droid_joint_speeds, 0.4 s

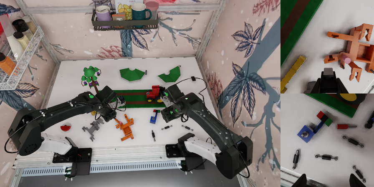R joints 26 55 45 -66 1 1, 164 -225 132, 23 11 -97, 42 -91 -1, 63. L joints -47 79 52 -46 4 10, 191 86 103, 16 -26 -95, -84 -54 1, 23. Camera -193 -48 893, 55 -3 -83, -4 -100 0

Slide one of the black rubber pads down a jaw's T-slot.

[0.00, 0.00, 0.00, 0.00, 0.00, 0.00, 0.34, -0.08, 0.46, 0.21, 0.09, -0.01, 0.14, 0.87]
